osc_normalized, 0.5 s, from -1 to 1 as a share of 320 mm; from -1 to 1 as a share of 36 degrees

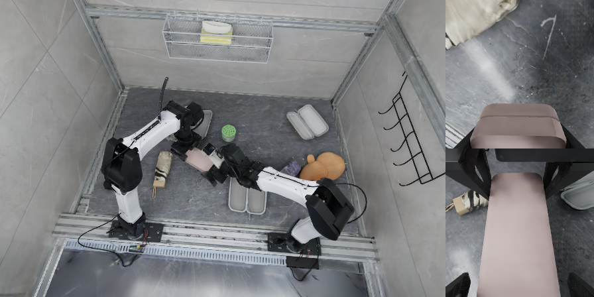R 244 35 131, 39 66 -65, 86 -50 0, 93. L 297 132 125, -3 -4 -100, 88 -48 -1, 68. Camera -180 -24 985, 51 2 -86, 7 -100 2

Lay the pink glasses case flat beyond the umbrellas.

[-0.066, -0.140, 0.119, 0.001, 0.003, -0.157, -1.00, 0.003, 0.006, 0.002, 0.000, 0.001, 0.010, 0.43]
